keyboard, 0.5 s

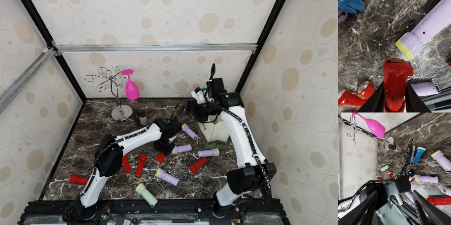R 79 558 453, -67 68 28, 73 67 12, 72. L -18 811 386, 3 100 -3, 84 -4 -54, 36. Camera 878, 1 77 64, 100 -1 0

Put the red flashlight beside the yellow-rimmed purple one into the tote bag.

R> x1 L> d10 r43 w32 k1 q6 l18 x15
